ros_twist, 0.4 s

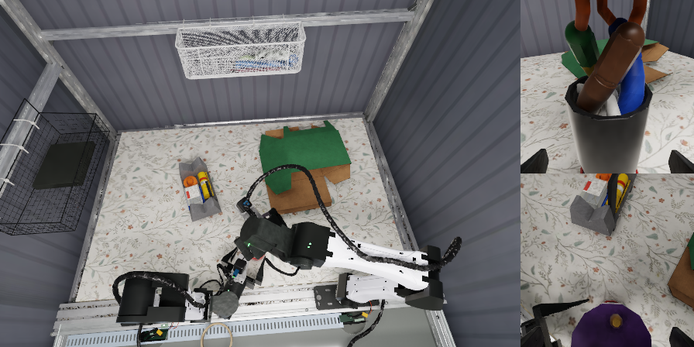R 164 -21 241, 53 42 -74, 62 -79 -1, 90. L 134 -11 92, 87 -49 -9, -49 -87 -2, 88. Camera -87 -37 962, 51 -2 -86, -7 -100 -1

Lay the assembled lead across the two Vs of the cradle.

right_twist: {linear: {x: 0.002, y: -0.001, z: 0.021}, angular: {x: -0.26, y: 0.30, z: 0.01}}
right_gripper: {position: 0.090}
left_twist: {linear: {x: 0.042, y: -0.022, z: -0.003}, angular: {x: 0.00, y: 0.00, z: 0.01}}
left_gripper: {position: 0.088}
